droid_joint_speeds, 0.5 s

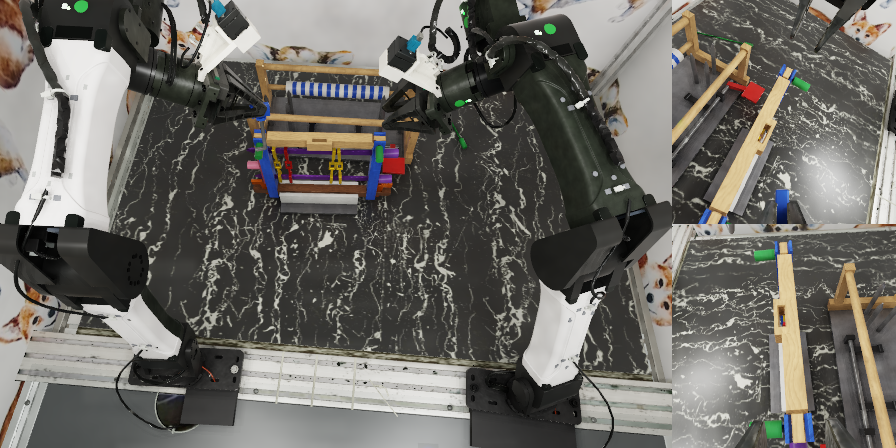R joints 25 121 133 -78 -48 -59, 386 -22 286, -2 79 -61, 100 2 0, 32. L joints 0 102 116 -90 54 51, 346 176 333, 17 -80 -58, -87 -40 30, 7. Camera -33 35 801, 40 3 -92, 8 -100 1

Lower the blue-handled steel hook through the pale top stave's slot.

[0.00, 0.00, 0.00, 0.00, 0.00, 0.00, 0.64, -0.22, 0.24, 0.33, 0.04, 0.06, 0.28, 1.00]
